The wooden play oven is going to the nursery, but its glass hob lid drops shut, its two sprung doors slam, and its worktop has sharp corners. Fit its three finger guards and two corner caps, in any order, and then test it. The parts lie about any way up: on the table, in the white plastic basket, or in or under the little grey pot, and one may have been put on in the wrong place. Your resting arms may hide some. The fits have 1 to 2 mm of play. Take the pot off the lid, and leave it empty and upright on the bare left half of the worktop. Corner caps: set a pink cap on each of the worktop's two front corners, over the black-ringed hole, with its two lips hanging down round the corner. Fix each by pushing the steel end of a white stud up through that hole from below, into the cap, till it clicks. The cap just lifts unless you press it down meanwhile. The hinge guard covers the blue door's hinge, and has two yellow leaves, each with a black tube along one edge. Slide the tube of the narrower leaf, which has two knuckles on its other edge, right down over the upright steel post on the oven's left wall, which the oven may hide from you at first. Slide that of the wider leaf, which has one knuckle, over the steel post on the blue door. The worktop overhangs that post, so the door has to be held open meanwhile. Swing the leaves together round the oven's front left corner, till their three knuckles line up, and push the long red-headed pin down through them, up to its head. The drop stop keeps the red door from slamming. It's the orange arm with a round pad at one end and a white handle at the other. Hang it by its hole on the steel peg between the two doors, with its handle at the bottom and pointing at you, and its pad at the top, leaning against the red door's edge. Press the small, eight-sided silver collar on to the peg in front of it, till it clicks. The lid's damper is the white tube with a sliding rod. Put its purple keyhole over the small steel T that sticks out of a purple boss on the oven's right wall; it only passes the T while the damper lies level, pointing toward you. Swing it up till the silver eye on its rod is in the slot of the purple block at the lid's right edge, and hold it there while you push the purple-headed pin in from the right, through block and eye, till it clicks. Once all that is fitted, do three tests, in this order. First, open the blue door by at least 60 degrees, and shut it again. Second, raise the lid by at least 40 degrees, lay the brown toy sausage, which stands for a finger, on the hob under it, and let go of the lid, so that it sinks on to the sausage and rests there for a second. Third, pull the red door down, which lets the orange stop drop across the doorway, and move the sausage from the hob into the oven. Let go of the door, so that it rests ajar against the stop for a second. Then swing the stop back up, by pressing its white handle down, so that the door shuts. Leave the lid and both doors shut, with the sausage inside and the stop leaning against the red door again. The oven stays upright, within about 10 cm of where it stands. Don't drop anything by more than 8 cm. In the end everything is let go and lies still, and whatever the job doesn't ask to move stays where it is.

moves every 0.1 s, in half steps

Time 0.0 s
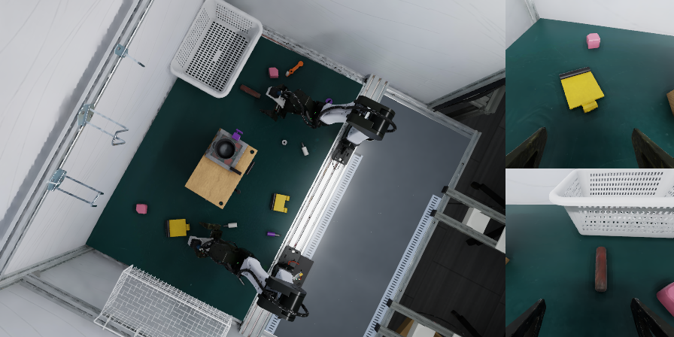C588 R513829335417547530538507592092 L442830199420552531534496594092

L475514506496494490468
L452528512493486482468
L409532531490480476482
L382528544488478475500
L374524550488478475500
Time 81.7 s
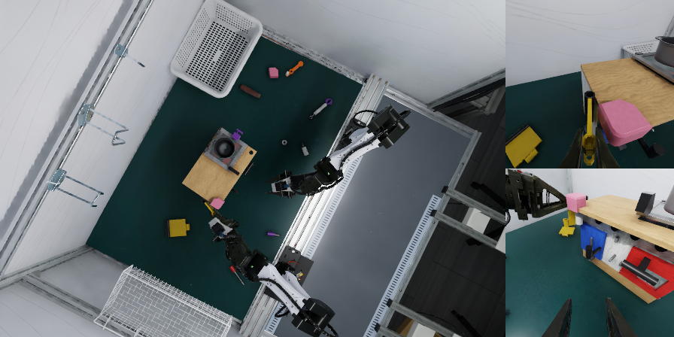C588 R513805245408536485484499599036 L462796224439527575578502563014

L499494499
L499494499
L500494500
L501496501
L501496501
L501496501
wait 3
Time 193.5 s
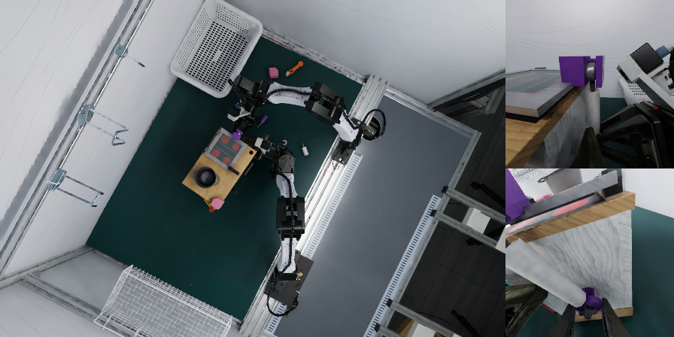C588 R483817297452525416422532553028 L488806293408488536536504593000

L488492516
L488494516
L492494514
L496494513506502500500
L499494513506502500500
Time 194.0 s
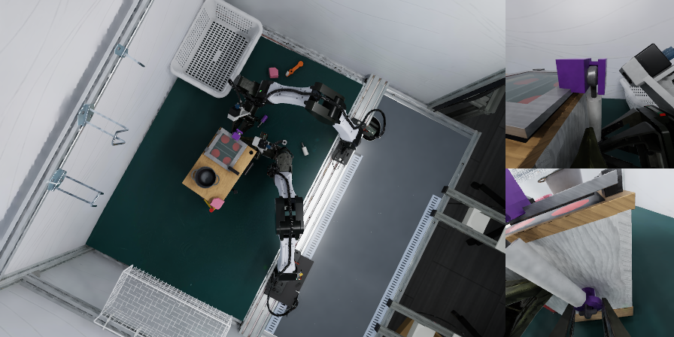C588 R483817297453525416422532553028 L486806294407489536536503593000

L500494511506504500500
L500496511
L502498510
L502496510
L500496508
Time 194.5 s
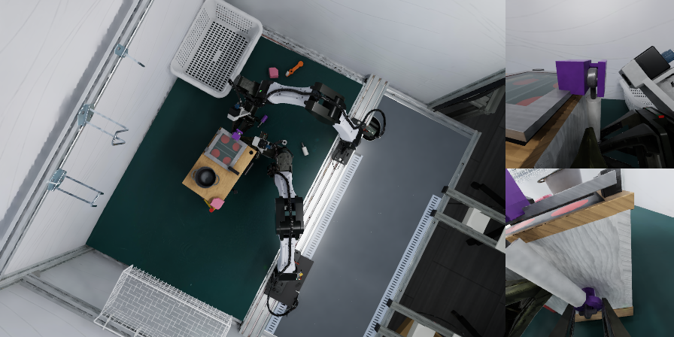C588 R483817297452525416422532553028 L486806294407489536536502593000

L500498508
L500498508
L500498508
L499498507
L499500504
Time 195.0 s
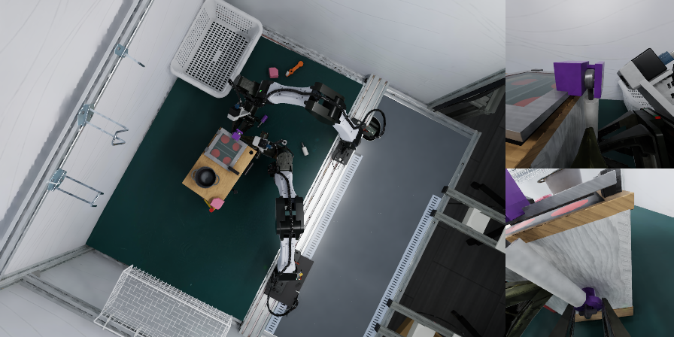C588 R483817297452525416422532553028 L486805294408488536537501593000

L499500504
L499500504
L499500504
L499500504
L497500503
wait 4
R500500500500500500514
R500500500500500500514
R501500501500500500513
hold
hold
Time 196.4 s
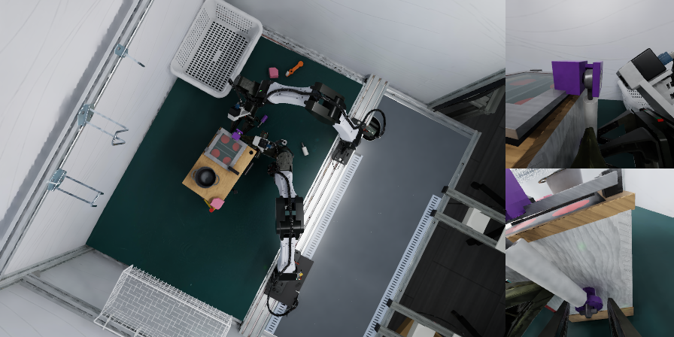C588 R483816297453524415422532553041 L486805295408488537537501593000

hold
R523498514499498496500
R546494525497496492500
R546490547500498497500 L497502497
R541490562504500501500 L496504493
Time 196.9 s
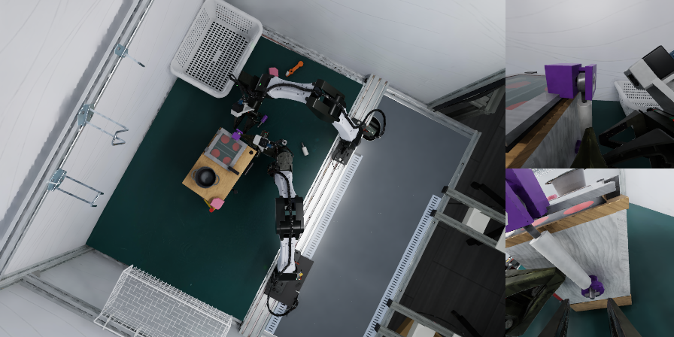C588 R487815302453525415421532553041 L487805296409487539540501592000

R542518563520502505500 L494506492500494500500
R543542559535502506500 L494506492500494500500
R569568561552500503500 L496506493
R590586568564500500500 L496506493497494500500
R610582570566498497500 L496506493496494499500
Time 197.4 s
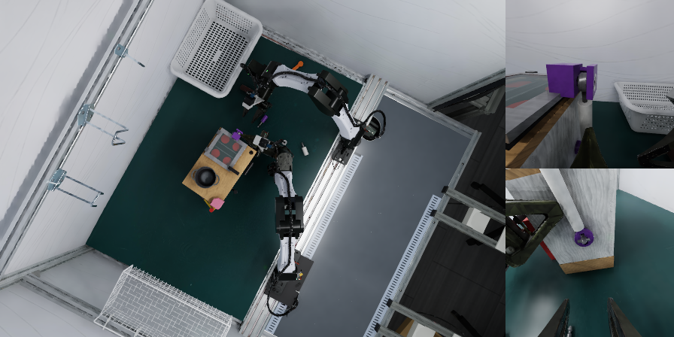C588 R495823313450537422422519559041 L487805296409486539540500592000

R617566572566494497500 L496504493496494499500
R607548559558490498500 L496504493
R601542545549490495500 L497504494
R581530526535492492500 L497504494
R564518514522494491500 L499504496
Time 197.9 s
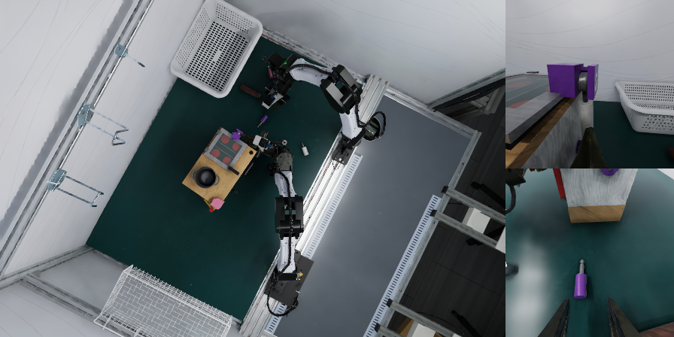C588 R514834324451558435421502562041 L487805296409486538539501592000

R537506508515496493500 L497504497
R524500504511498494500 L497504497
R520496500507498493500 L497504497
R517494500506500494500 L497504497
R516492501506500494500 L497502497
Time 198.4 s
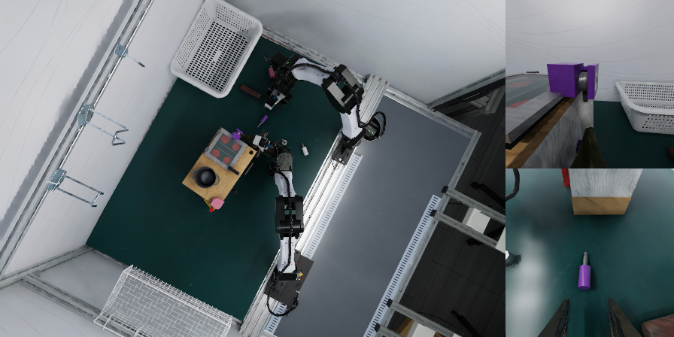C588 R517836325452562437420499560041 L487805296409487538538501592000

R516492501504500496500
R514492500
R511498500
R508502497
R503504497
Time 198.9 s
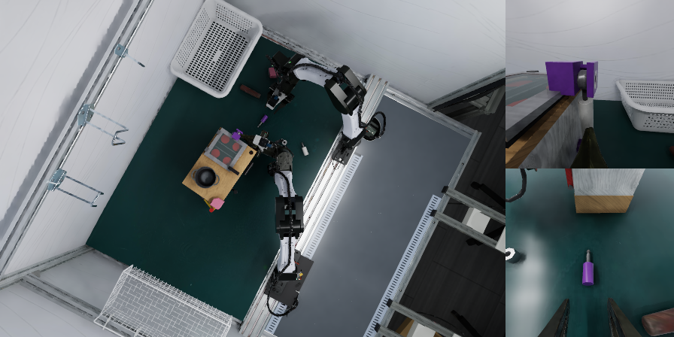C588 R519834325453564439420500560041 L487805296408487538538502592000

hold
hold
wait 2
R487508496501502501500
R476516493503504503500
R470522488503506503500
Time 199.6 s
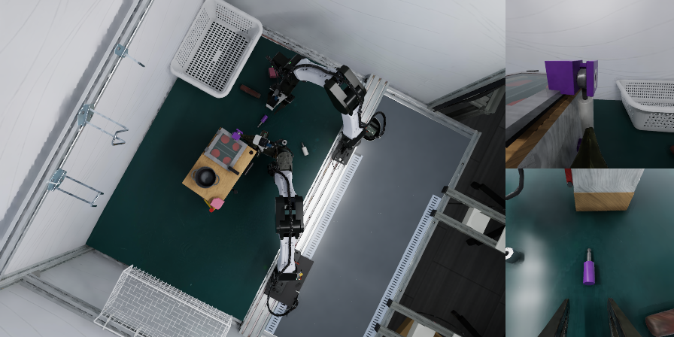C588 R519836325453564439421500561041 L487806296408488538538502592000

R464524482
R464524477
R463522478
R466524478501502501500
R468524475
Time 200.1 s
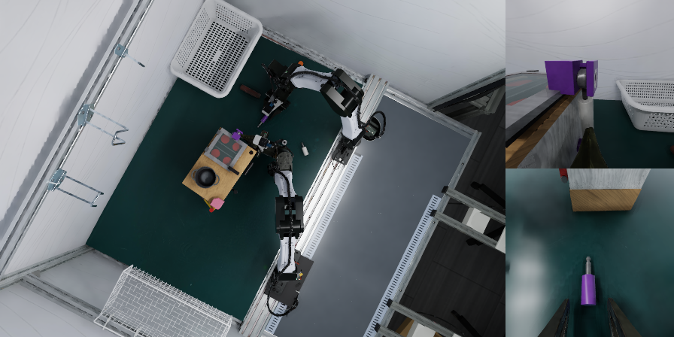C588 R515840320452564440422500562041 L487806296408488538538502592000

R478520479
R488516486499500499500
R490510496
R490508499
R490506499
R490506499
R490506499
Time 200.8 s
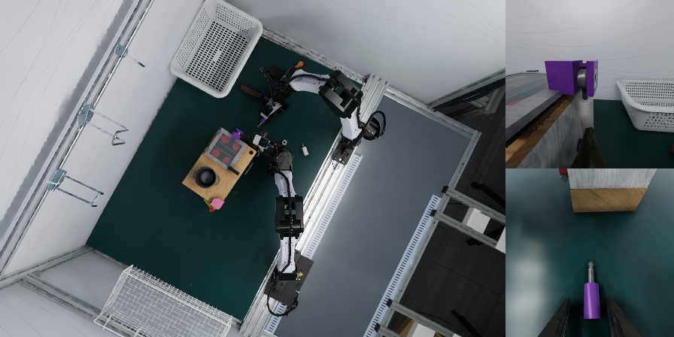C588 R514842318453564440422501562041 L487806296408488538538502592000

R490506499
R490506499
R493506502
R494502503500500500460
R499502501500500500460
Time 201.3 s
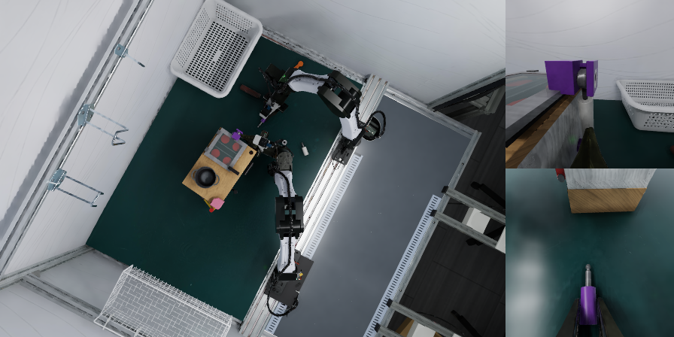C588 R513842318453564440422500562017 L487806296408488538538502592000

R500502500500500500481
R501504499500500500485
R503504500500500500485
R503504500500500500485
R503468500
R503432500
R503434500
R500440500
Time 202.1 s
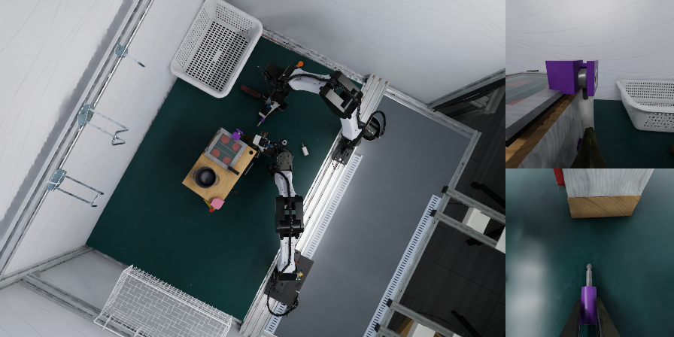C588 R512838318453564440422501562015 L487806296408487538538502592000

R503458497
R504472496
R503474497
R501474499
R500476500
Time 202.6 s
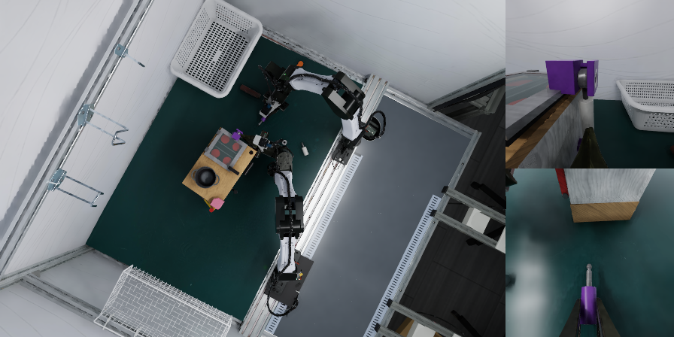C588 R513836318453564439422502562015 L487806296408487538538502592000

R499480501
R499490501
hold
hold
hold
R490470490497498506490
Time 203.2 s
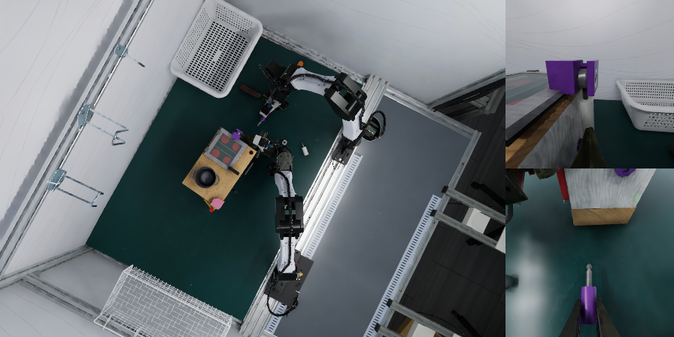C588 R513834318453564440422501562015 L487806296408487538538502592000

R483440480494496509490
R466396469496494518490
R453364463495492526490
R448348458493490530490
R447348460493490530490
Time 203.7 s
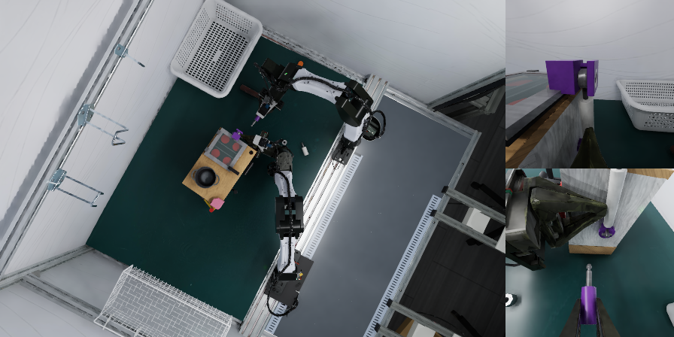C588 R506815314448560439419489558015 L487806296408487538538502592000

R453368463493490527490
R458382465493492524490
R468412472493494519490
R476434482496494516490
R486462489496496510490
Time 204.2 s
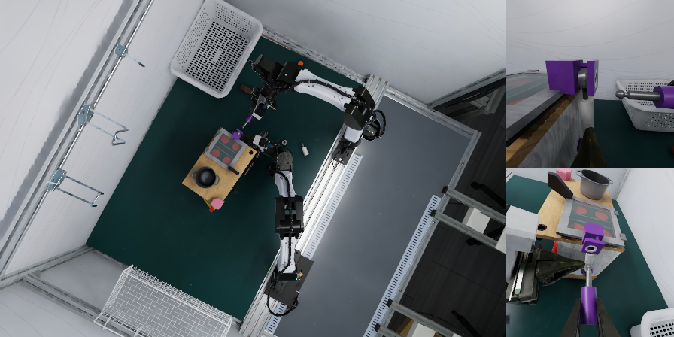C588 R497793309443552437419475553015 L487806296408487538538502592000

R491480492496498504490
R496490493494498503490
R496492493
R494492494
R494492494
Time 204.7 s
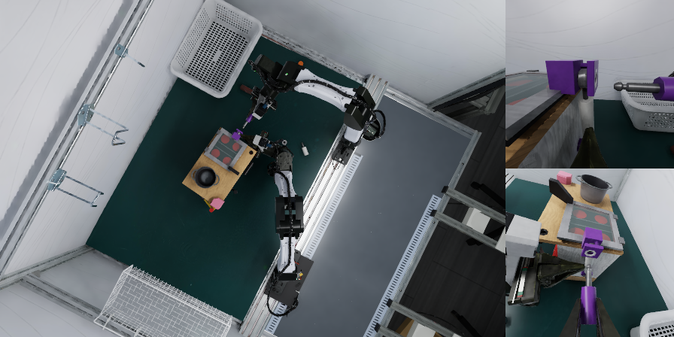C588 R498792309443552436419476553015 L487806296408487538538502592000

R493492496
R494494497
R494498500
R496502501
R497502503
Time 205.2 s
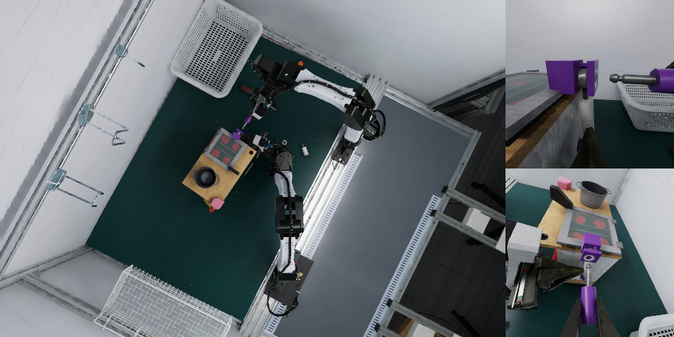C588 R497791308442550435419475553015 L487806296408487538538502592000

R499504501
R499504501
R499504501
R500504500
R500504500
R500504500
R500504500
R496502496501502496490
R493502490500504494490
R494500492501504496490
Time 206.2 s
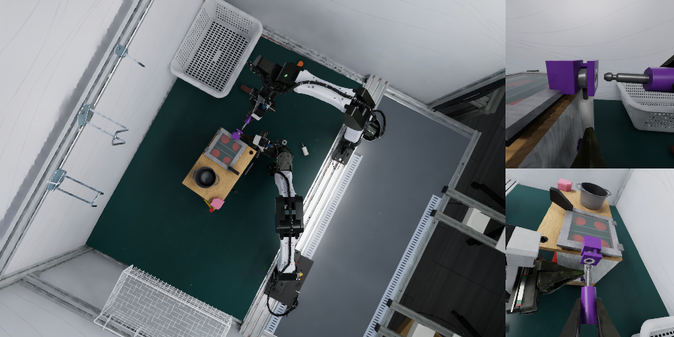C588 R496791307443549435419476553015 L487806296408487538538502592000

hold
R501502504
R503504506
R503504506504502499490
R502504507504504499490
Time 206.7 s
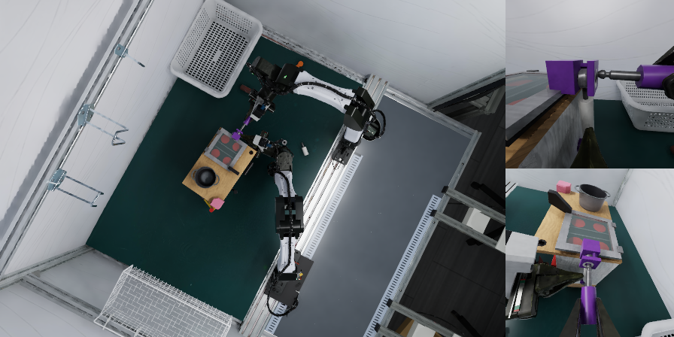C588 R496790306442549435419477554015 L487806296408487538538502592000

R499504501504504499490
R494502497504504499490
R496502496504504499490
R496504490
R497504483504500499490
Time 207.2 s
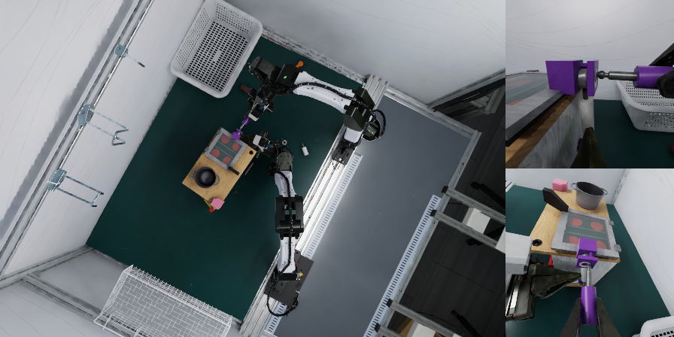C588 R494791307442550436420478556015 L487806296408487538538502592000

R497502480
R498500482
R498500482
R500500480503496503490
R500498480503494503490
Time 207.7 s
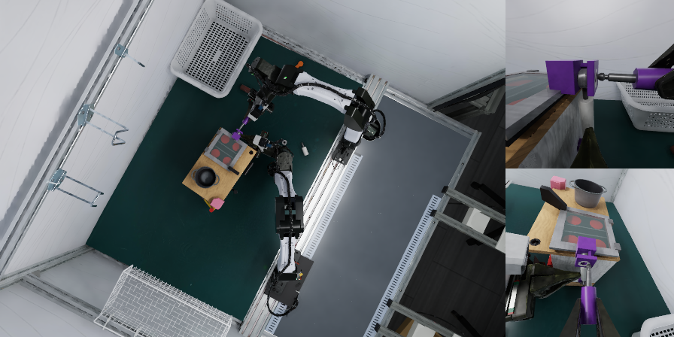C588 R494791307441551437420478556015 L487806296408487538538502592000

R500498480503494503490
R500500480503494503490
R498500482
R498500482
R498500482500494503490
